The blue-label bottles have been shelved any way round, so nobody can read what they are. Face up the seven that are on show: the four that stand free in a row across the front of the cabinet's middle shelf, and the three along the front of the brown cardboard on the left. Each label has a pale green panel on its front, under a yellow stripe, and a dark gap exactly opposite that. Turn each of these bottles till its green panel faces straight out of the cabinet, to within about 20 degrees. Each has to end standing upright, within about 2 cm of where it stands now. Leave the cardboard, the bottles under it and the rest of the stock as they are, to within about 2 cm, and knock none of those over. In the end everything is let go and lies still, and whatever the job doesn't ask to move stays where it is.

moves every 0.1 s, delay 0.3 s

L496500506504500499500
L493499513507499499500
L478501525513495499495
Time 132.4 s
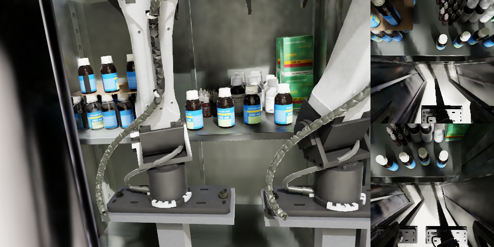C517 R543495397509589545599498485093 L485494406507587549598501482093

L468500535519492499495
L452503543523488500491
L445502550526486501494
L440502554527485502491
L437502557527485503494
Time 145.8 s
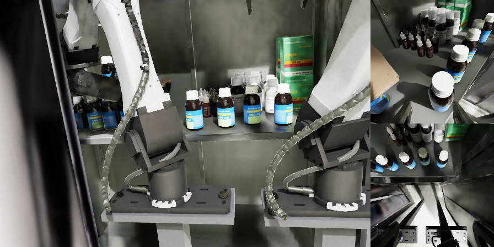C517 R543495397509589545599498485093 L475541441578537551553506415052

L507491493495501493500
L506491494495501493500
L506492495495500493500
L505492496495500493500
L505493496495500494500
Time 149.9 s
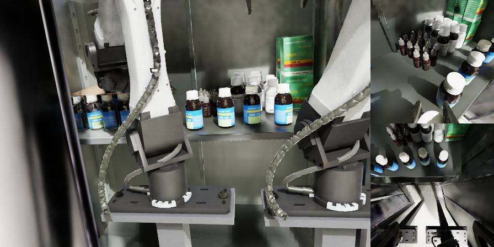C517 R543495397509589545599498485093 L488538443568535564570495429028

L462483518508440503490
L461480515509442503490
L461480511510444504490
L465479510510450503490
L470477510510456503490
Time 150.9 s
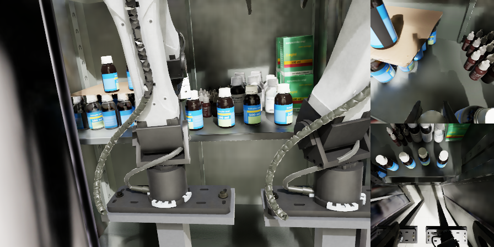C517 R543495397509589545599498485093 L484542445485541590599501516028

L490489508506494502490
L491489507505494502490
L491489507505495502490
L491489506505495502490
L492489507505495502490
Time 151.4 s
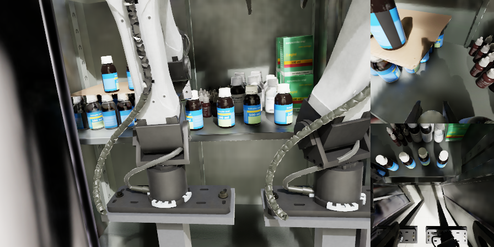C517 R543495397509589545599498485093 L483542446478539590597501523028

L493489506505495501490
L494490506504497501490
L497490505504498500490
L499490504504499500490
L501492503503500500490
L500495502
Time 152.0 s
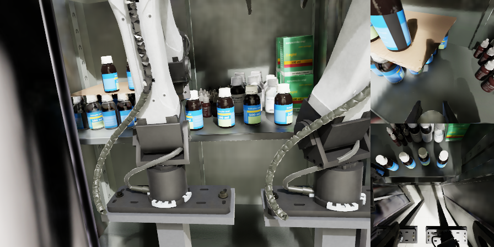C517 R543495397509589545599498485093 L481542447474537589596502527028

L500498501
hold
hold
hold
hold
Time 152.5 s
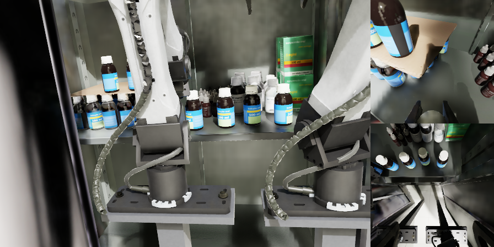C517 R543495397509589545599498485093 L481540448473535590596502528028

L501502500501501500490
L502504501
L501508500
L501512498
L500512496498500500526
L500511495497500500526
L500511494497500500517
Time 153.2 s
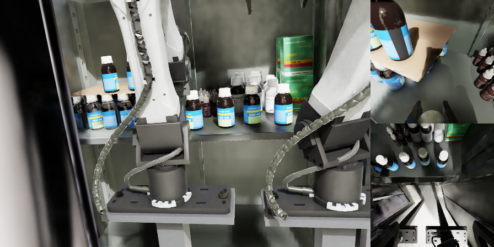C517 R543495397509589545599498485093 L481539449473532591596501528028

L500514493495501500500
L500515493495501500500
L500516493494500501500
L500515486493500501500
L500511480493499501500
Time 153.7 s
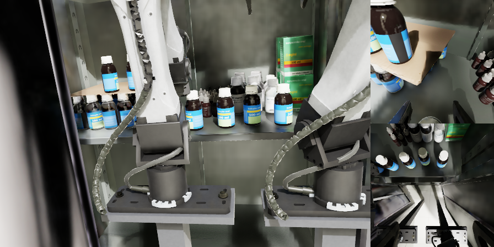C517 R543495397509589545599498485093 L481538450474530592596500528052

L508505469494503501500
L516500462495507501500
L520499463496519500500
L520501467496529500500
L514503476496535502500
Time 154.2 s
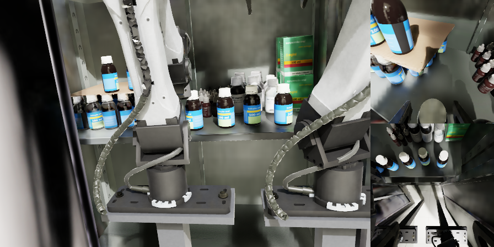C517 R543495397509589545599498485093 L482539444476532591597501525052

L514504483497538503500
L514507488496542504500
L515506490497545504500
L511503491499548502500
L508496492502550501500
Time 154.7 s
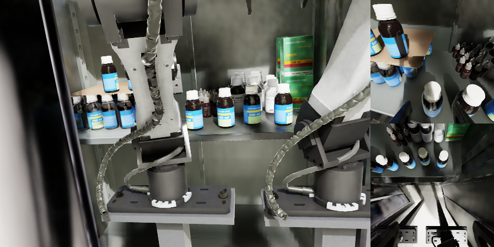C517 R543495397509589545599498485093 L482533434500528596600501499052

L506493493504548500500
L506493492505545498500
L509493493505541497500
L510496493504536496500
L516498495503533495500
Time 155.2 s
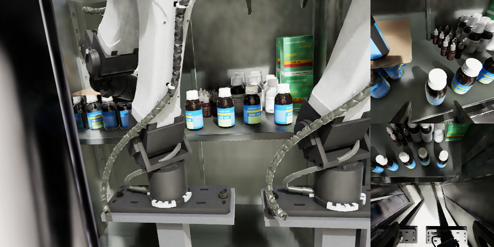C517 R543495397509589545599498485093 L476537434541537583590501455052

L520497496502532493500
L521498498499528493500
L522499498497525493500
L521498495496518493500
L516498496496512493500
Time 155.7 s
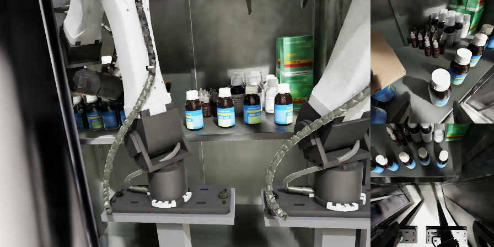C517 R543495397509589545599498485093 L473539439571536560563506423052

L512497493495507494500
L509496493495504494500
L508496493494502494500
L507496494494501494500
L507497494494501494500
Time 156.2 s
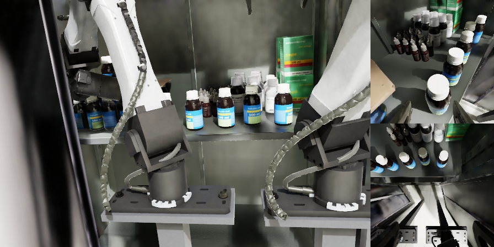C517 R543495397509589545599498485093 L476540441581535546547507412052

L506497494494501494500
L506497495494501494500
L505497496495500495500
L504497497497500497500
L502497498
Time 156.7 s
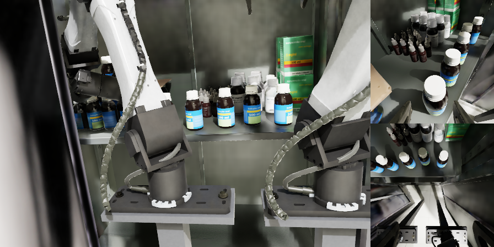C517 R543495397509589545599498485093 L477540440583534544546504411052

L501497499
L501498500
hold
hold
hold
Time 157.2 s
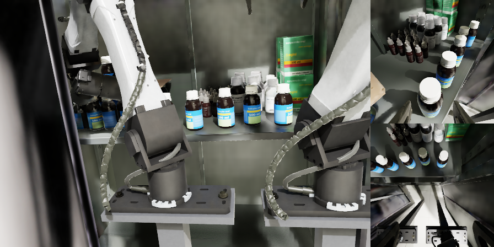C517 R543495397509589545599498485093 L478540439584534543545499411052

hold
L503500504501499499500
L506502506
L514502511
L520501514502499499500
L521500513
L519498512503499500500
L512498510
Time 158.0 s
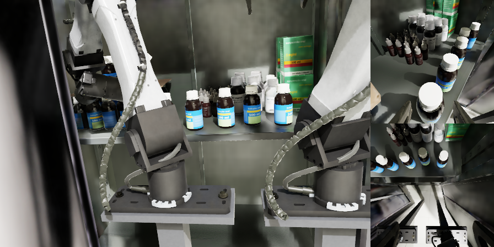C517 R543495397509589545599498485093 L481541441585532542545498411052

L507498507502499501500
L503498504502499501463
L500497503502499501463
L499497502502500501482
L499497501502500501488
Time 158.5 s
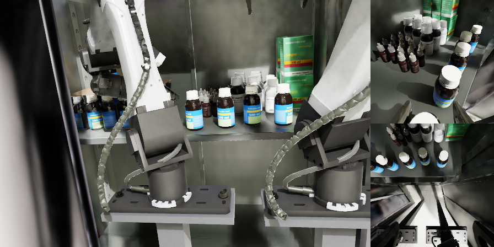C517 R543495397509589545599498485093 L489541444585532541544498410043

L499497501502500501489
L499497501502500501489
L499490502
L498483503502499501490
L493472503501496501490
L488462504501492501490
L479461501500485500490
L472465498499478500490
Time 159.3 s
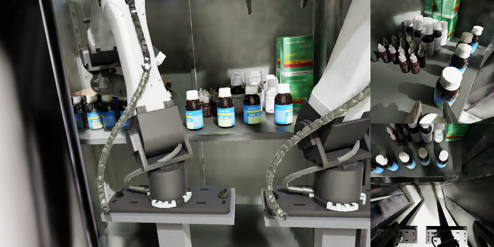C517 R543495397509589545599498485093 L489540444585532542545498411028

L457471499498468500490
L447474503497460500490
L433472513498453501490
L423468521500447501490
L415467524501444501490
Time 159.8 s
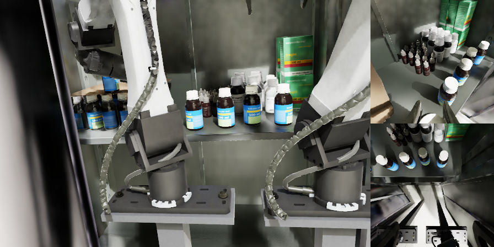C517 R543495397509589545599498485093 L482526441573532560564498423028

L411468523501442501490
L411463521503443502490
L412459519505444504490
L421461517505451505490
L430461516506458507490
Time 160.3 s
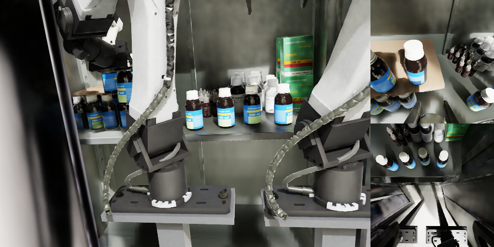C517 R543495397509589545599498485093 L459518445527537589596495473028

L448465515507470507490
L462472514506479507490
L472478510506486506490
L478477508507490507490
L481477507507493507490
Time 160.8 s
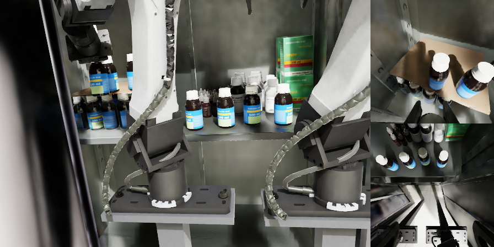C517 R543495397509589545599498485093 L439512449485541590598496519028

L483477508507494507490
L484477508507495507490
L484477508507495507490
L486478507507496507490
L490482505506497505490
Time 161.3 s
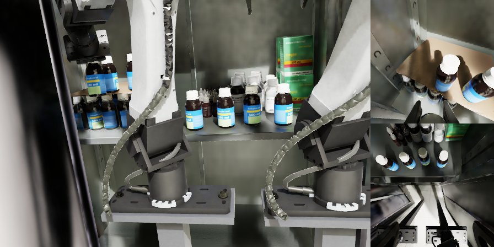C517 R543495397509589545599498485093 L436512450479542589597496525028

L493487504505498504490
L496493502503499502490
L498497501
hold
hold
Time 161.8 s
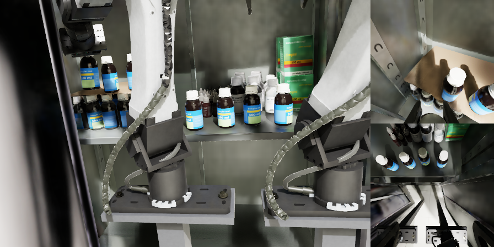C517 R543495397509589545599498485093 L433507451474535590596500528028

hold
L497500503500499500490
L493500506
L484500515500497500490
L476499522501496501490
L473501532501497501490
L472502537
